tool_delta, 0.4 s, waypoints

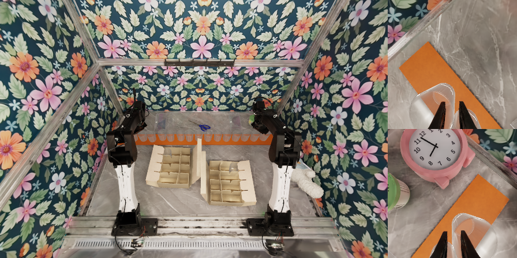R 436 811 647, 44 86 27, 63 -8 -77, 17. L -371 812 642, -43 87 24, 65 11 75, 17. Camera 883, 0 78 63, 100 0 0

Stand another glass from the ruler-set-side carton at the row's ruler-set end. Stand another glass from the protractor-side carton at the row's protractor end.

R518509449500495495499 L522493447498496503499
